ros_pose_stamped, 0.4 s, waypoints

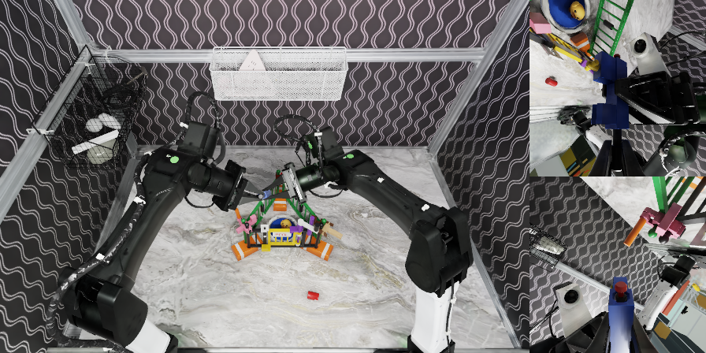R 338 58 254, -17 92 -36, -75 -36 -55, 16. L 304 78 299, 15 -76 -63, 65 -40 64, 11. Camera -125 56 891, 63 1 -78, 0 -100 -1
right_pose: {position: {x: 0.3383, y: 0.0576, z: 0.2538}, orientation: {x: -0.767, y: 0.303, z: 0.299, w: 0.480}}
right_gripper: {position: 0.0158}
left_pose: {position: {x: 0.3041, y: 0.0783, z: 0.2992}, orientation: {x: 0.833, y: 0.348, z: -0.086, w: 0.422}}
left_gripper: {position: 0.0113}

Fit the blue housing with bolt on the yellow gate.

right_pose: {position: {x: 0.3373, y: 0.0584, z: 0.2540}, orientation: {x: -0.767, y: 0.302, z: 0.300, w: 0.480}}
right_gripper: {position: 0.0008}
left_pose: {position: {x: 0.3106, y: 0.0769, z: 0.2920}, orientation: {x: 0.833, y: 0.347, z: -0.084, w: 0.423}}
left_gripper: {position: 0.0093}
